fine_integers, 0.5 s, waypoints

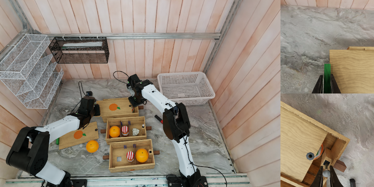R 437 -47 104, 27 17 -95, 54 -84 0, 12. L 419 216 99, 76 5 -64, 7 -100 1, 11. Camera -119 -62 882, 63 -1 -77, -2 -100 0
43740,-4687,10397,-28902,-8508,-4714,1168,41899,21632,9909,-28234,-1086,-13137,1073

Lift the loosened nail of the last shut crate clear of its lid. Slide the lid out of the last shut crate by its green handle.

43524,-4636,9976,-28691,-8573,-5023,510,41488,28583,9952,-28349,-396,-13238,444
